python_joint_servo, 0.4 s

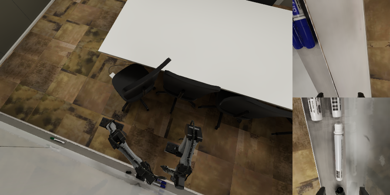R joints 62 126 105 -57 20 -27, 273 80 82, 39 0 -92, 92 -5 39, 38. L joints 5 55 26 -38 1 106, 207 325 60, 40 2 -92, -90 20 -38, 37. Camera 92 55 1305, -33 -12 -94, -34 94 0
right.servo_j([1.084, 2.207, 1.828, -0.995, 0.353, -0.475])
right.gripper.move(0.038)
left.servo_j([0.084, 0.956, 0.458, -0.662, 0.018, 1.854])
left.gripper.move(0.037)

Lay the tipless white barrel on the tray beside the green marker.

right.servo_j([1.092, 2.259, 1.829, -0.947, 0.396, -0.505])
left.servo_j([0.104, 0.936, 0.445, -0.670, 0.038, 1.909])
left.gripper.move(0.038)
